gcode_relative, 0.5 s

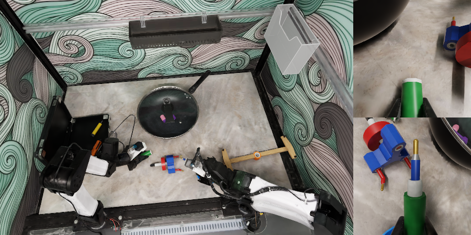R 170 -122 83, 59 46 -66, 79 -49 36, 20. L 267 112 13, 31 -78 -54, -94 -35 -3, 21. Camera -116 -31 968, 52 -2 -86, -9 -100 -3

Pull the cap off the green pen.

T1 G91 G1 X0.0 Y0.0 Z0.0 A0.0 B0.0 C0.0 S0.0
T2 G91 G1 X0.1 Y0.5 Z-0.7 A0.0 B-0.1 C0.2 S34.0
